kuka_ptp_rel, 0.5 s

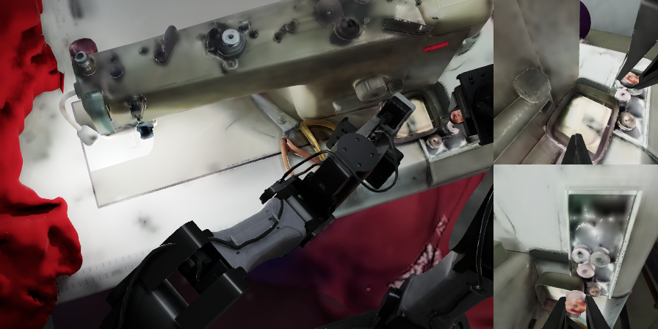R joints -44 101 68 -53 -13 45, 263 -444 55, 21 13 -97, -98 -1 -22, 20. L joints -66 143 94 28 -5 -3, 286 -348 33, 46 -81 -37, -87 -49 0, 0. Camera 19 -36 989, 27 -9 -96, -30 -95 0

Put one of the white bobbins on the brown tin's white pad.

R: PTP_REL {A1 3.28, A2 -4.50, A3 -7.22, A4 6.88, A5 -4.27, A6 3.85}
R: GRIP(15.5)
L: PTP_REL {A1 0.07, A2 0.01, A3 0.01, A4 0.00, A5 0.06, A6 0.03}
